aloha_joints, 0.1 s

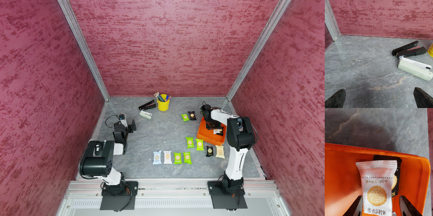R joints 9 118 80 -51 35 22, 386 -346 44, 10 -57 -82, -25 -81 53, 48. L joints 0 89 21 52 -2 -4, 397 315 115, 96 5 -28, 7 -100 5, 92. Camera -131 74 893, 64 -1 -77, -1 -100 1
[0.005, 1.555, 0.368, 0.908, -0.042, -0.068, 1.00, 0.149, 2.051, 1.393, -0.898, 0.610, 0.375, 0.52]

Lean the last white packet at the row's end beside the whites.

[0.005, 1.555, 0.368, 0.908, -0.042, -0.068, 1.00, 0.148, 2.082, 1.378, -0.879, 0.608, 0.373, 0.52]
